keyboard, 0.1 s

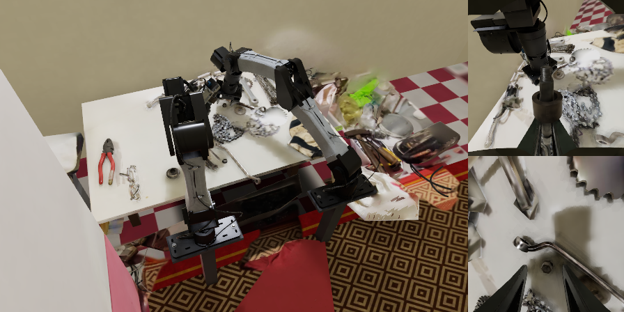R -38 836 1024, -21 95 22, 98 22 0, 52. L -93 717 872, 45 45 77, 68 38 -63, 15. Camera 856, 0 75 66, 100 0 0

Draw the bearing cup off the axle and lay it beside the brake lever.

R> d2 r14 s3 z4 L> x15
